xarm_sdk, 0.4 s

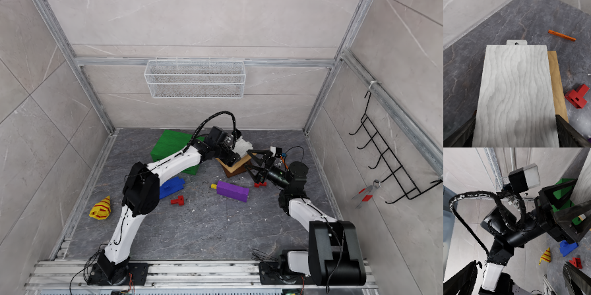R 337 -171 247, 59 81 4, 5 0 -100, 92. L 461 -118 133, 46 -56 -69, -77 -64 0, 78. Camera -138 -54 877, 65 -1 -76, -1 -100 1
right.set_servo_cartesian([337.4, -171.4, 247.2, -88.0, -2.3, -36.1])
right.set_gripper_position(846)
left.set_servo_cartesian([461.2, -118.3, 132.7, 180.0, -46.3, -50.5])
left.set_gripper_position(720)

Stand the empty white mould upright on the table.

right.set_servo_cartesian([340.5, -168.4, 250.6, -88.0, -0.7, -35.8])
right.set_gripper_position(850)
left.set_servo_cartesian([459.3, -114.8, 168.8, 180.1, -45.0, -50.4])
left.set_gripper_position(657)
